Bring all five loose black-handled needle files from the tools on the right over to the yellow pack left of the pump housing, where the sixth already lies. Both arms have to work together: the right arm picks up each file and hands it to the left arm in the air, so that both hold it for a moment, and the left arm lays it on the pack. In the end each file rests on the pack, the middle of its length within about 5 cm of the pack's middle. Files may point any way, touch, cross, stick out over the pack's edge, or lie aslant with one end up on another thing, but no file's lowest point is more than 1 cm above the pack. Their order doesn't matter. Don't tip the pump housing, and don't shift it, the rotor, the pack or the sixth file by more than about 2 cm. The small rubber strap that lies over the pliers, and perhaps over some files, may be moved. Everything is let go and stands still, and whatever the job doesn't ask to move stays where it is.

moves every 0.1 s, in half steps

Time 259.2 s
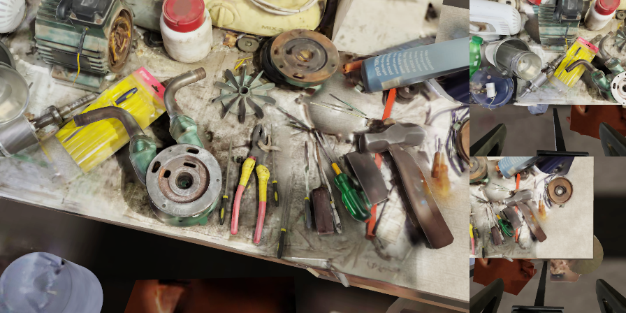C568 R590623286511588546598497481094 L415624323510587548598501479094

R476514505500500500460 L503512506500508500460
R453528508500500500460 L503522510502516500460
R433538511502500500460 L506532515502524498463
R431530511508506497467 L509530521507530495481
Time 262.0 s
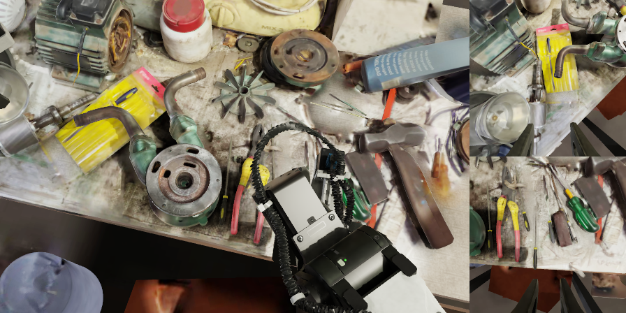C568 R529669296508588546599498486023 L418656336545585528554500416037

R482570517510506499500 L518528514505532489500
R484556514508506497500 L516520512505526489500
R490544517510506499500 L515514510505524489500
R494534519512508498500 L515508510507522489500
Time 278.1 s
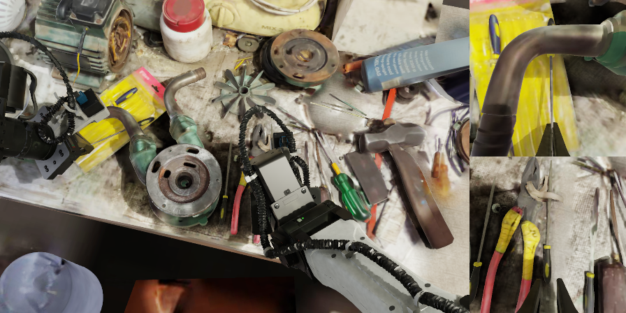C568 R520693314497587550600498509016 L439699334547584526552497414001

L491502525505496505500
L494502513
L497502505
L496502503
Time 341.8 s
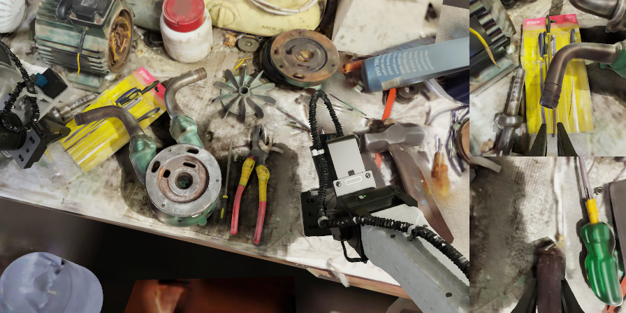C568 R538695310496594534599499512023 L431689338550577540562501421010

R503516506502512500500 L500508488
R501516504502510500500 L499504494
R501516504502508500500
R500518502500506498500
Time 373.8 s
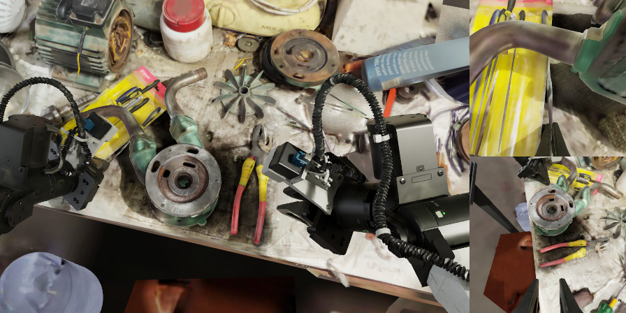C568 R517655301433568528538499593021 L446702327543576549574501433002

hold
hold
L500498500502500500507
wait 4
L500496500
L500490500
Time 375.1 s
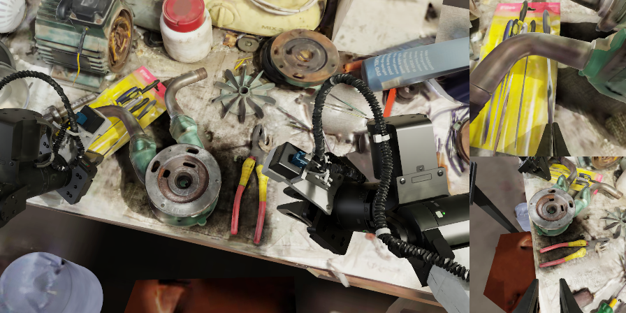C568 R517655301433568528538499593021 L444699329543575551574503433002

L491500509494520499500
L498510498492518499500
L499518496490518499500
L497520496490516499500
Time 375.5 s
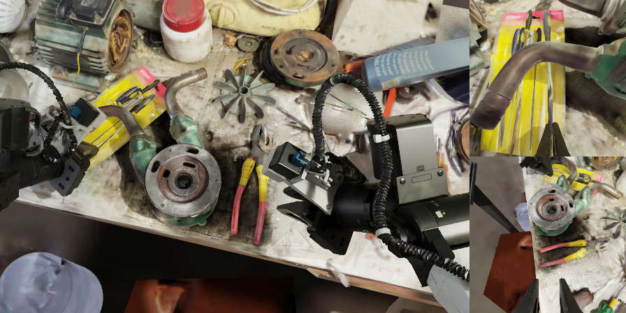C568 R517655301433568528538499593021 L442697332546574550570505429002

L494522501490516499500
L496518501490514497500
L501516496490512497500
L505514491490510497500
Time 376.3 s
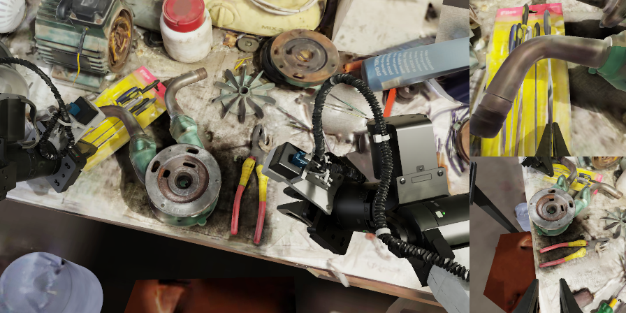C568 R517655301433568528538499593021 L441699333548575545566503425002

L503508494494504499500
L501504496
hold
hold
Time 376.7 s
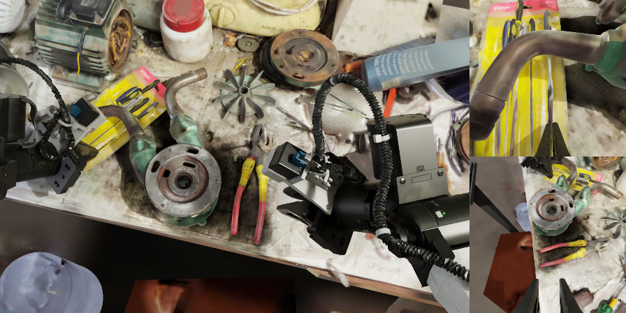C568 R517655301433568528538499593021 L441700332549576543565501424002

hold
hold
hold
L500500502500498500514
L500500502500500500509
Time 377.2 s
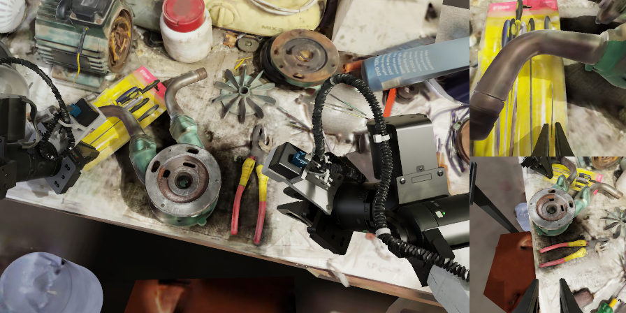C568 R517655301433568528538499593021 L441700332549576543565501424006

hold
hold
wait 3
L498492498502498498500
L498482498503500495500
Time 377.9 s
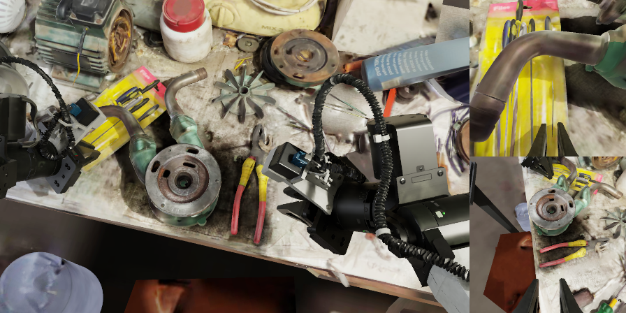C568 R517655301433568528538499593021 L441700332550576543565501424011

L486450488511500488500
L477418479516498482500
L474392473516500486500
L481394462507504491500
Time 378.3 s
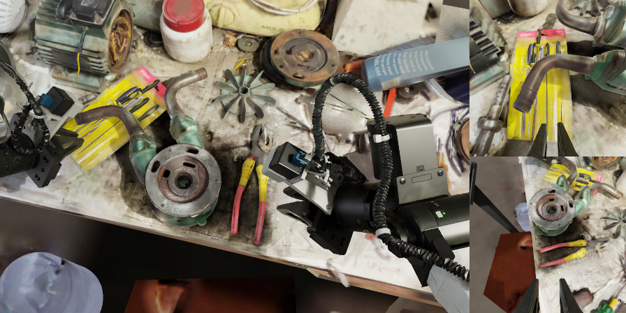C568 R517655301433568528538499593021 L437686333553568551567504426011

L492406459497506496500
L496404468494506497500
L499434476494504499500
L499468476492502499500
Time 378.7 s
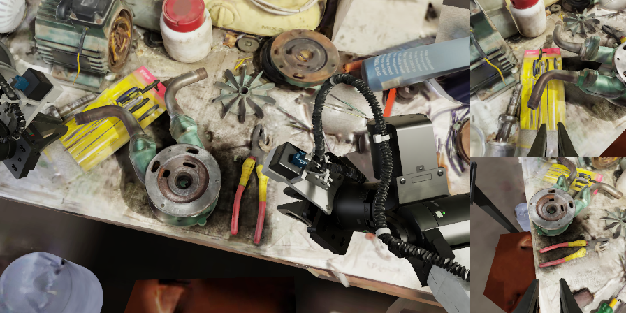C568 R517655301433568528538499593021 L436672331555567551566503425011

L500498474492502499500
L501502480
L500496488
L501494492
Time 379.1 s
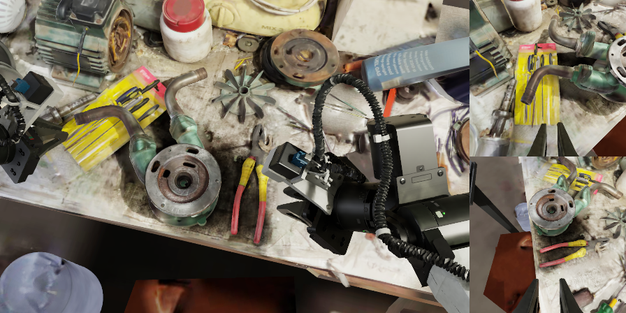C568 R517655301433568528538499593021 L436673329555569548565500424011

L501494494
L499496496
L499500496
L499504496
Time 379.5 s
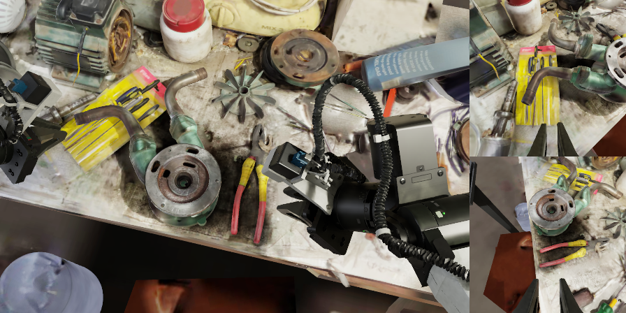C568 R517655301433568528538499593021 L437672329555568549565501424011

L499504496
L499506496
L499506496
L500506498
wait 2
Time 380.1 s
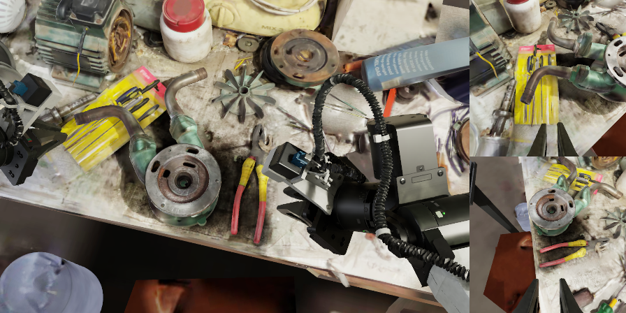C568 R517655301433568528538499593021 L437672328555568548565501424011

hold
hold
hold
hold
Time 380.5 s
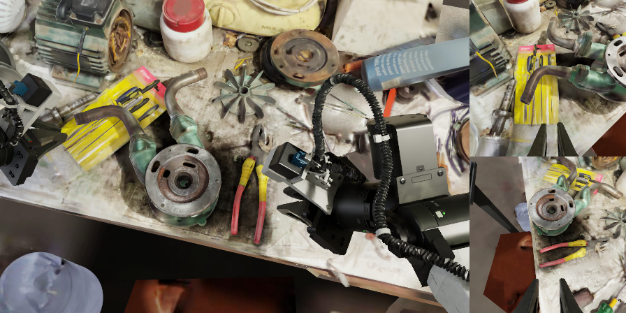C568 R517655301433568528538499593021 L437672328555568548565501424011

hold
hold
hold
hold
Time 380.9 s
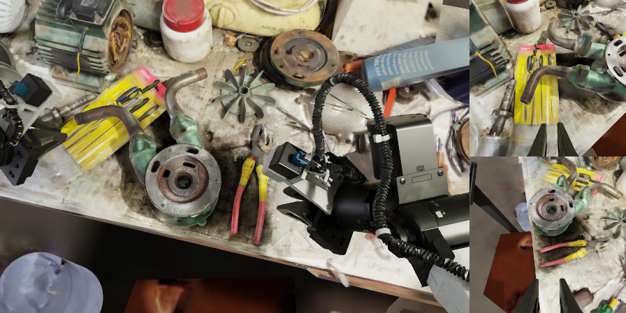C568 R517655301433568528538499593021 L437672328555568548565501424011

hold
hold
hold
hold
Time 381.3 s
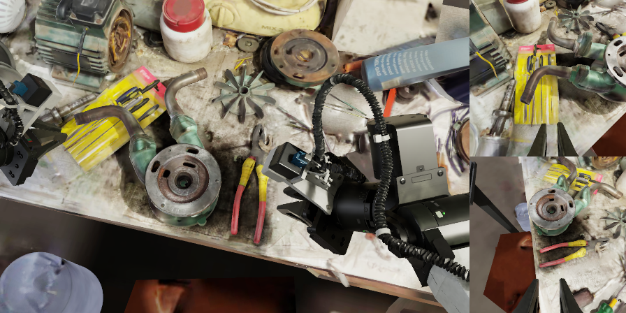C568 R517655301433568528538499593021 L437672328555568548565501424011

done
